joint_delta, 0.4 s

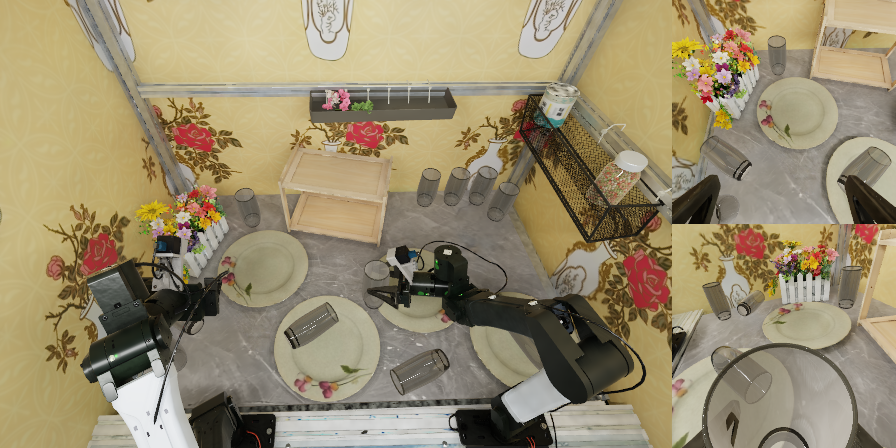R joints 24 90 36 35 -52 -9, 297 -34 156, 23 95 -21, 96 -25 -12, 64. L joints 28 46 74 -70 25 19, 205 336 321, 79 -3 -61, -4 -100 1, 91. Camera -125 61 887, 64 0 -77, -2 -100 -1

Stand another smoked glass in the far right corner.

R444505514483545514459
